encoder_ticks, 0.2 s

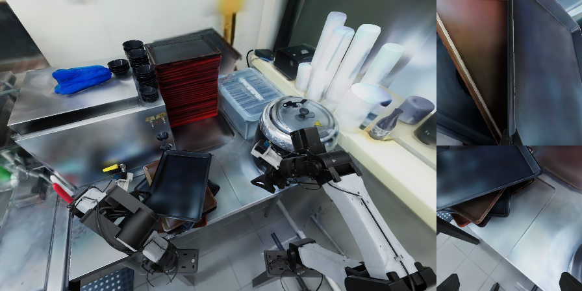R joints 16 63 75 -69 -30 -37, 219 -80 293, 32 62 -72, 89 -46 -1, 86. L joints 63 88 50 -70 54 60, 208 334 127, 64 -53 -56, -7 -76 64, 2. Camera -122 64 829, 65 -1 -76, 1 -100 2
2229,2770,2906,1267,1704,1625,86,2760,3045,2613,1257,2666,2734,2

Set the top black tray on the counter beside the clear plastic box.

2229,2770,2906,1267,1704,1625,87,2675,2864,2529,1345,2710,2477,0
